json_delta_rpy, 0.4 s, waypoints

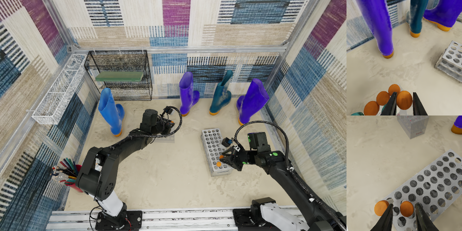R 228 -175 141, 35 63 -70, 87 -50 -1, 32. L 420 68 155, 61 -62 -49, -70 -71 1, 20. Camera -114 60 889, 62 0 -78, -2 -100 -1

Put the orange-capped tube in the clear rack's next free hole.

{"right": {"position": {"x": 4.0, "y": 0.4, "z": -4.1}, "rotation": {"roll": -0.9, "pitch": -0.2, "yaw": -0.5}, "grip": 0.36}, "left": {"position": {"x": 1.1, "y": -1.2, "z": -15.6}, "rotation": {"roll": 0.5, "pitch": 0.1, "yaw": 0.0}, "grip": 0.20}}
